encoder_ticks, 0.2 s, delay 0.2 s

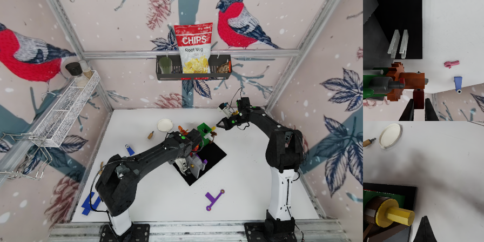R joints 4 130 109 -44 -39 -25, 516 -161 90, 27 66 -71, 67 -65 -36, 0. L joints -45 105 83 -62 -31 99, 318 114 114, 42 32 -85, -60 80 0, 13. Camera -51 62 798, 65 0 -76, -1 -100 -1
2095,3530,3287,1545,1609,1760,0,1536,3244,2992,1338,1690,3179,13

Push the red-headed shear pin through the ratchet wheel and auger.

2095,3530,3287,1545,1609,1760,0,1532,3246,2987,1344,1691,3176,26
